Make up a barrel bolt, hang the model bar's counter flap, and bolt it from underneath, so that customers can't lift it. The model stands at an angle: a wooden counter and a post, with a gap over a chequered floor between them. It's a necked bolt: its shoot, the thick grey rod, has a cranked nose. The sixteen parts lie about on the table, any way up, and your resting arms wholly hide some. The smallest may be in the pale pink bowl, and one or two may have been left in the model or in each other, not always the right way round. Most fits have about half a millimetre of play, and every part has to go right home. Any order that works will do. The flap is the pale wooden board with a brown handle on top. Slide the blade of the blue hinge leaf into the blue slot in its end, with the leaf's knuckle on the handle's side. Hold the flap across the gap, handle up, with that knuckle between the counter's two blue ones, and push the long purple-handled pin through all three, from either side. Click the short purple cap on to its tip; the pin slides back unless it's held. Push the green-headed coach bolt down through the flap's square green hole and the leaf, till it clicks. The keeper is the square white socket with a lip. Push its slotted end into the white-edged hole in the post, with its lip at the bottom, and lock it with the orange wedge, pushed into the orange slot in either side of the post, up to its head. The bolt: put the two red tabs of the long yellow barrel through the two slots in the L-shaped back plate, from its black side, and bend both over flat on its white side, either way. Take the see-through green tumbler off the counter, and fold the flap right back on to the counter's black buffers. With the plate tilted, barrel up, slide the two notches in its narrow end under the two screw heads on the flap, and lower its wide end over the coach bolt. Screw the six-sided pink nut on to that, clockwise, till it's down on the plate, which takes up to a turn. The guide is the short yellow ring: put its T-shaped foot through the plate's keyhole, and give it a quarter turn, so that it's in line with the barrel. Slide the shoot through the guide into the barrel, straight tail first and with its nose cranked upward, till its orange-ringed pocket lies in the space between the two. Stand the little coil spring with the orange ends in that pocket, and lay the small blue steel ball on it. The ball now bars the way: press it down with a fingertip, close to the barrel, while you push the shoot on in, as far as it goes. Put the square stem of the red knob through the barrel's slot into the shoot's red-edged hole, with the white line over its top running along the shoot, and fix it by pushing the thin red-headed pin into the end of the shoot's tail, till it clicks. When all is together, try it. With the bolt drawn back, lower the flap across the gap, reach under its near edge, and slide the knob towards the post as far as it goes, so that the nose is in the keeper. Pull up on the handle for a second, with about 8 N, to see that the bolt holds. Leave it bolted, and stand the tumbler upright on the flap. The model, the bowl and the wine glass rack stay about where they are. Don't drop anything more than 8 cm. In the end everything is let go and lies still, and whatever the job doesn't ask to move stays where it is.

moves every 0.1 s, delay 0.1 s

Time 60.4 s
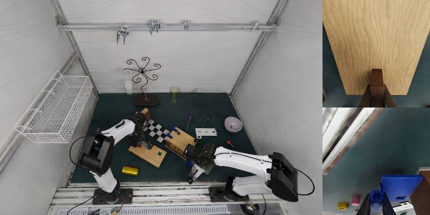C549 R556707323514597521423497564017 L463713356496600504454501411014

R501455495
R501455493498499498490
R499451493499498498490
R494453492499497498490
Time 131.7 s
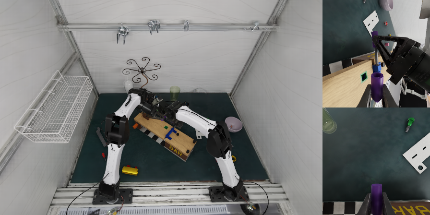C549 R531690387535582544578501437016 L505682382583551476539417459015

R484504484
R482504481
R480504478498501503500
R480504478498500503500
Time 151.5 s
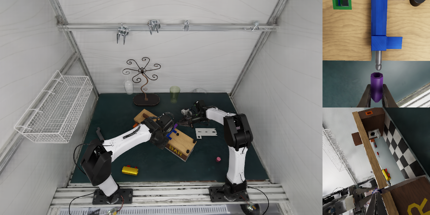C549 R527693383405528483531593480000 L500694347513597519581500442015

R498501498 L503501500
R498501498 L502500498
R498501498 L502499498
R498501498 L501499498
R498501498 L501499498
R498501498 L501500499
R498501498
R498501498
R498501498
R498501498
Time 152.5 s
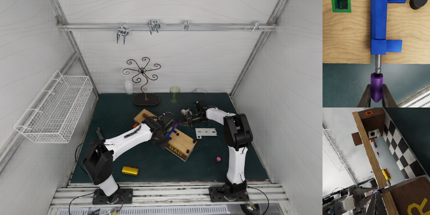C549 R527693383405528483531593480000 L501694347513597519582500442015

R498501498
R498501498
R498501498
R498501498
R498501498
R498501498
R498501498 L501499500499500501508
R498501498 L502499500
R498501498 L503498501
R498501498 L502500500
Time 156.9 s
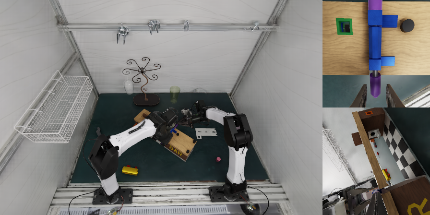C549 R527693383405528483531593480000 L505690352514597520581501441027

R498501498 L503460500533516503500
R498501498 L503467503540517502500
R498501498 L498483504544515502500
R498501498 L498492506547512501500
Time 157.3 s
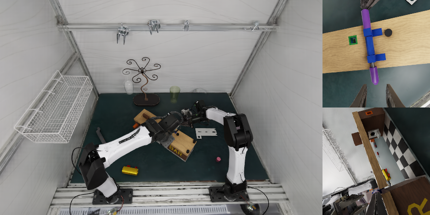C549 R527693383405528483531593480000 L506681350517589543569521431027

R498501498 L494502504550509498495
R498501498 L490506502551506494495
R498501498 L487514502546502491495
R498501498 L488515503541498487495
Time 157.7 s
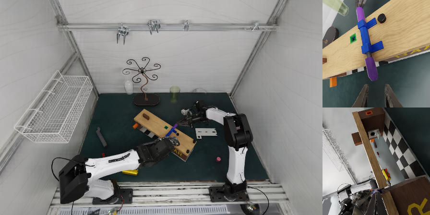C549 R527693383405528483531593480000 L500692345521567571555553435023

R498501498 L497497508530496486495
R498501498 L504480510521496485495
R498501498 L510468512514496485495
R498501498 L506476508510497489495
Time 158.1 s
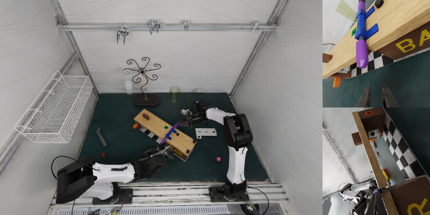C549 R527693383405528483531593480000 L497699345524547585556565449016

R498501498 L502485504506498493495
R498501498 L500490502504498495495
R498501498 L499494500503498497500
R498501498 L498497499
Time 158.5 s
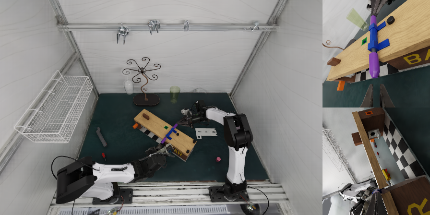C549 R527693383405528483531593480000 L499694347525540588561564454008

R498501497 L498499499
R498501498
R498501498
R498501498
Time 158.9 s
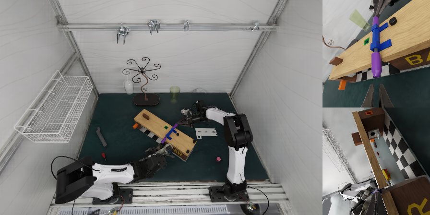C549 R527693383405528483531593480000 L499694347525538589562564455007

R498501498
R498501498
R498501498
R498501498
R498501497
R498501498
R498501498
R498501498 L502501502
R497500498 L503501504
R497500498 L504500504
R497500498 L505500503
R497500498 L506500504
R497500498 L507499506
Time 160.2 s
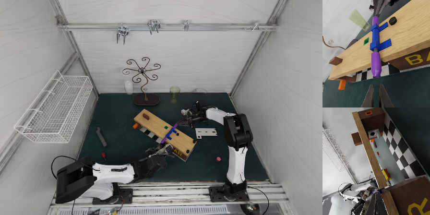C549 R527693383405528483531593480000 L499694347524538589562564455007

R496500496 L509498507
R495500495 L510496508500500498500
R494500493 L511494509
R493500491499498502500 L511493509
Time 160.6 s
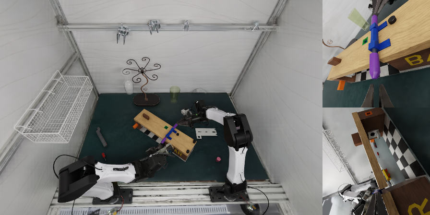C549 R527693384405528483531593479000 L499695348524539589562564455007

R494500491 L511494509
R494499490 L511494509500502498500
R495499490 L511495509
R495499490 L511495509
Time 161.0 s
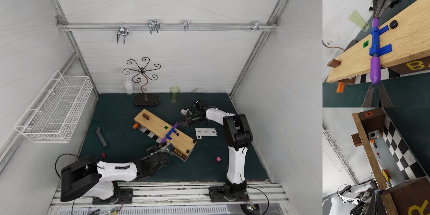C549 R526693384405528484531593479000 L500694349524539589563563455007

R495499490 L511494508
R495499490 L511493507501502498500
R495499490 L510493506501502497500
R495499490 L509493505501501497500
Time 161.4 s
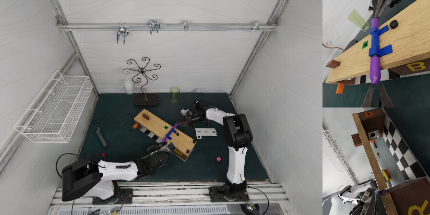C549 R526693384405528484531593479000 L501694350524539589563563455007

R497499492499498501500 L507495503501501498500
R499499494 L505497500501502500500
R500499495500499501500 L502498497
R500499496 L500498495
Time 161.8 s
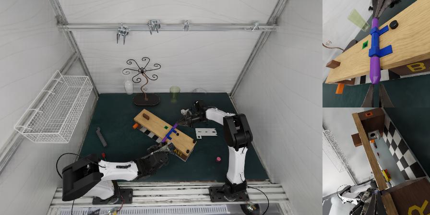C549 R526693384405528484531593480000 L501694350524539589563563455007

R501499497 L498498494
R501499497 L495498493
R501499497 L494500491
R501499497 L493502490
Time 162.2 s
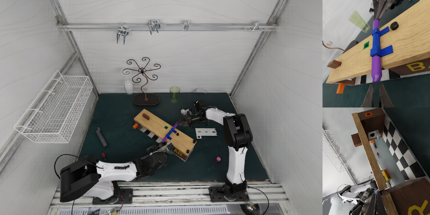C549 R526693384406528484531593480000 L500693349526538589564563455007

R501499497 L494503492
R501499497 L494504495
R501499497 L494504497499498503500
R501499497 L494505497499498503500
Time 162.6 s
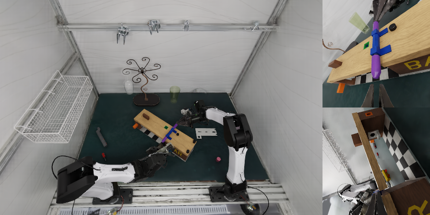C549 R526693384406529484531593480000 L500693347527537589564563455007

R501499497 L495504497
R501499497 L496503498
R501499497 L497502499
R501499497 L497501499
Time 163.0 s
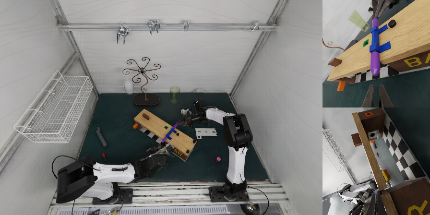C549 R526693384406529484531593481000 L499694347525539589563563455007

R501499497
R501499497
R501499497
R501499497
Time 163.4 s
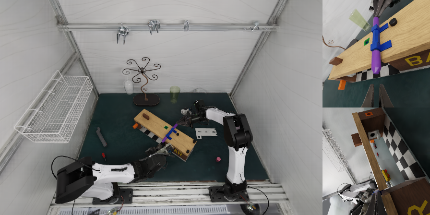C549 R526693384406529484531593481000 L499694347524539589563564455007

R501499497
R501499497
R501499497
R501499497
R501499497
R501499497
R501499497
R501499497
R501499497
R501499497
R501499497 L502500503
R501499497 L502500506
R501499497 L504500508
R501499497 L507500509
R501499497 L507498508
R501499497 L507496507
R501499497 L508493507501501497500
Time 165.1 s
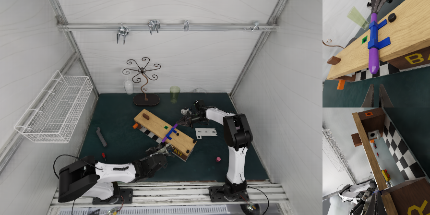C549 R526693384406529484531593481000 L499695347523540589562565455007

R501499497 L509493508
R499499495 L510492509501501497500
R497499494 L511491510501501497500
R497499493498498502500 L512489510501501497500
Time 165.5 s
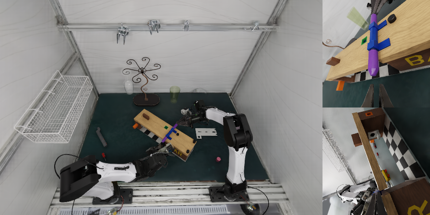C549 R526693384406529484531593481000 L499695348524540589562564455007

R496499491498498502500 L512490510501501496500
R495499490498498502500 L512490509501501497500
R494499489498498502500 L511491510502501497500
R494499489498498502500 L510491508502501497500
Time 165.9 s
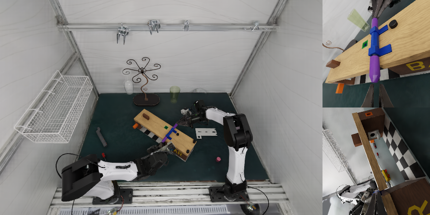C549 R526693384406528484531593481000 L501694350524539589563563455007

R494499489498498502500 L508492507501501497500
R494498488497497502500 L508492507501501497500
R495498488497497502500 L508492507501501497500
R497498491498498501500 L506494505
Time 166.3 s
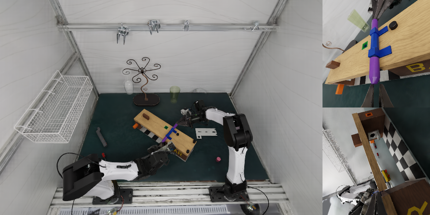C549 R526694384405528484531593481000 L501694350524539589563563455007

R499498493 L504495503501501499500
R500498495499499501500 L501497500
R502498496 L499498497
R502498497 L498498497500501500500
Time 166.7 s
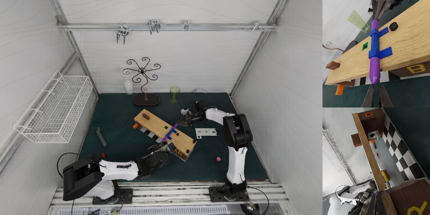C549 R526694384406529484531593481000 L502694350525539589563563455007

R502498497 L496499495
R501498496 L493499493
R502498497 L492502492
R502498497 L494503493
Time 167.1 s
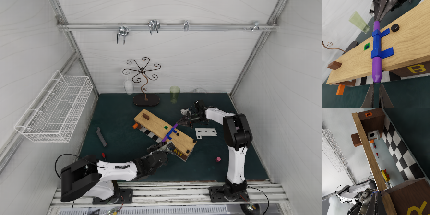C549 R526694384406529484532593481000 L501693350526538589564563455007

R502498497 L495503496
R501498497 L496503498
R502498497 L496503498
R502498497 L496503498
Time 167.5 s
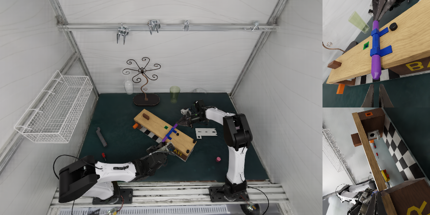C549 R526694384406529484532593482000 L501693349526538589563563455007

R501498497 L496502498
R501498497 L497501499
R502498497498500502500
R501498497
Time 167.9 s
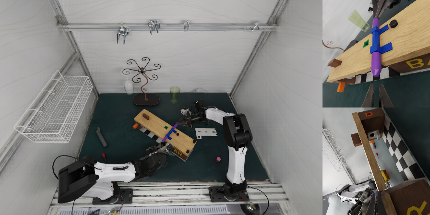C549 R526694384406529484532593482000 L500694348525539589563563455007

R501498497497500502500
R502498497
R502498497
R501498497
R501498497
R502498497497500502500
R502498497
R501498497
R502498497
R501498497
R501498497
R502498497
R507499504499501499500 L494501492
R512500512501502497500 L488501484
R524504518500508489531 L489500486
R535508524501515481531 L492499494
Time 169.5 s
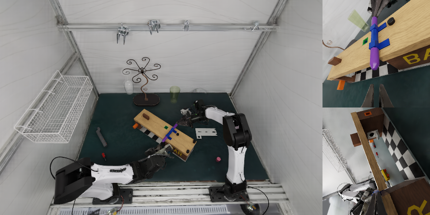C549 R526693384406530482533592480006 L498694345527538588562563454007

R548514530502522472519 L496501501
R557513536503528465500 L497503501
R565510540504532461500 L498502501
R569510541505535458500 L498502501
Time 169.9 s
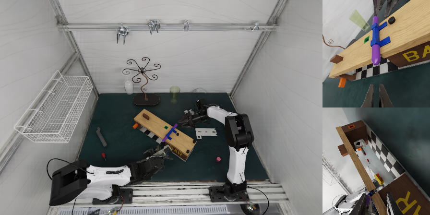C549 R532698386414550491550581471030 L497693344526538589563563454007

R570513540504535457500 L499502501
R572515539504536457500
R575514539504537457500
R576508541505537456500
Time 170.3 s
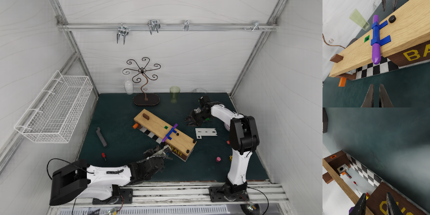C549 R545703391439579506569557456030 L497694344525538589563563455007

R577501544507537456500
R576499543508536456500
R577505539506537456500
R579512535504537455500
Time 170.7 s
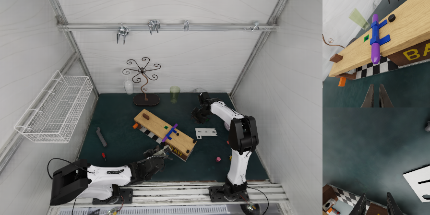C549 R558704398475595519573531439030 L497694344525539589563563455007

R581513532503538455500
R581508530504537454500
R568499524506529465500
R554493517508521475500
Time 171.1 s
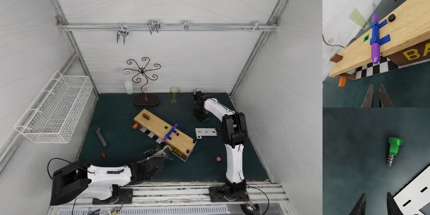C549 R571711405516597517561503421030 L497694344525539589563563455007

R543489511508515484500
R536488513509511488500
R532489514509509491500
R530489515509509492500
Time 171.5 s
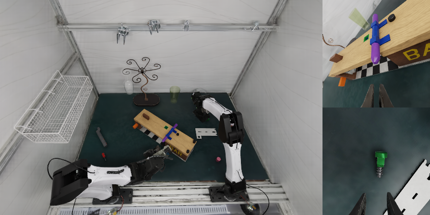C549 R576711405529595515555496417030 L497694344525539589563563455007

R526490515508507493500
R522491512507506494500
R515492510506504495500
R507494506504501497500
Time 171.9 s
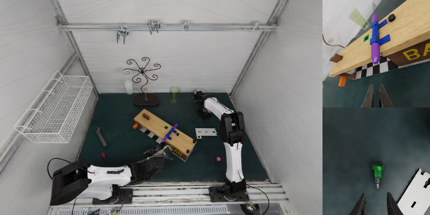C549 R581710407534592518550498413030 L497694344525539589563563455007

R501495503
R499497501
R499497500
R499498499
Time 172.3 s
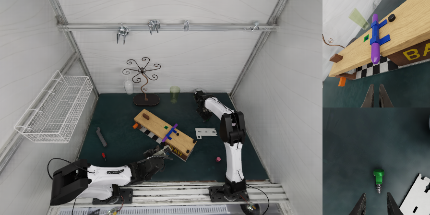C549 R582709409537591520549500413030 L497694344525539589563563455007

R498498499
R499498499
R499498499
R499498499
R499498499
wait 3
R499502499
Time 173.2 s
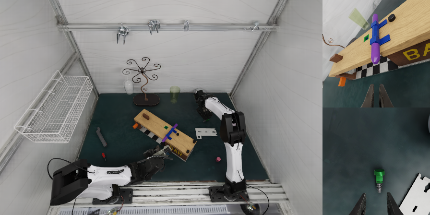C549 R582708409536591521549500413030 L497694344525539589563563455007

R499502499
R505511499 L499489511492494493532
R510520500500501499500 L498479523484487486532
R512527501 L498471531477482479517
R513528504 L495475529472482478500
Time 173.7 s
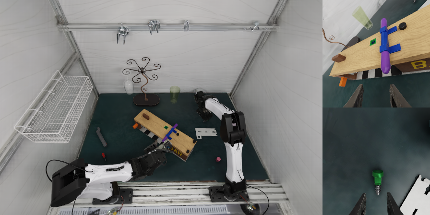C549 R583711408537591520549499413030 L498687350521541589573554457038

R510523508 L493487522468484479500
R508523507 L493496519465485481500
R505520505 L494497517464485480500
R504520501 L495494516464484479500
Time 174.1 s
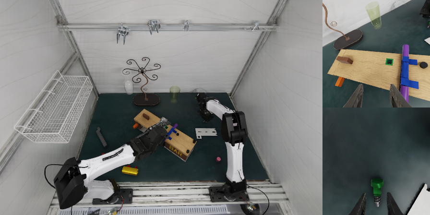C549 R586714410536590522549502413030 L497674363518555582591522466038

R503519499 L495491514464484477500
R503519498497500499500 L496490513464483477500
R503519497497500499500 L497490512463483477500
R503518497496500499500 L498490512463483476500
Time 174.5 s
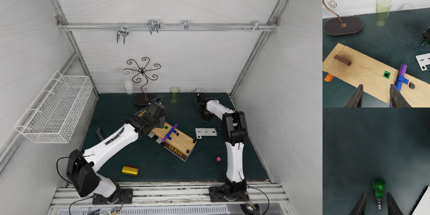C549 R586715411536590523549503413030 L497664374520570568598489483038

R502514498497500499469 L498501500471490484500
R502506499499500499469 L498511487478495491500
R500499501500500500488 L499518479484500498500
R500499500500500500488 L500514483489501499500
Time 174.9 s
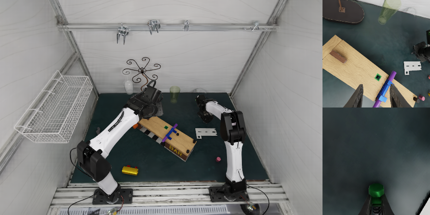C549 R587719410537591521549500413013 L496660379525579556595470500038

R500500500500500500488 L500510489493501500500
R500490500 L500508492495502500500
R500481500 L500506494496501501500
R498472499501499500490 L500505496
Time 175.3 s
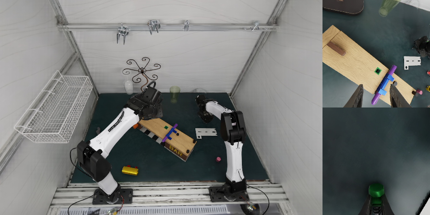C549 R587719410537591520549499413013 L496662376526582551595469502038

R496463500502498500490 L500503498
R485458499509489501490
R474451498515480501490
R461446496522470502490
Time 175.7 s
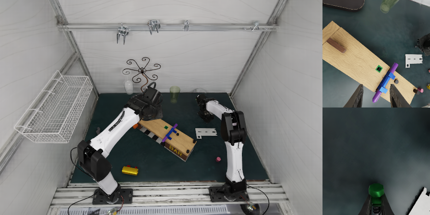C549 R587716407537591520553498415013 L496663375526584549595470502038

R448445502528463504490
R443449507531460505490
R442451510533458505490
R441450512534458506490
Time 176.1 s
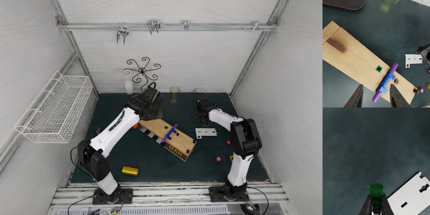C549 R576707400524586545578511438013 L496663375526584549595470502038

R439447512535457506490
R437443512536456507490
R435442509536455507490
R434441506537455507490
